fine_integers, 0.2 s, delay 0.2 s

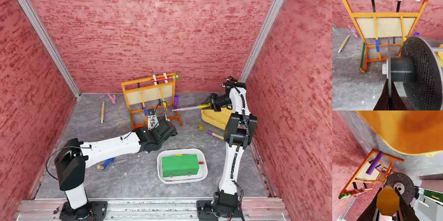R 497 -281 149, 21 74 -64, -88 -14 -45, 25. L 340 -6 183, 83 7 -55, 13 -99 6, 3. Camera -131 -60 883, 63 -1 -77, -1 -100 0
49665,-28093,14946,-18772,13161,3548,2477,34035,-625,18275,-27536,-2222,-14852,325

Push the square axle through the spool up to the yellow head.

49350,-28140,13349,-18930,13556,3931,1060,34031,406,18192,-26684,-2065,-14800,0
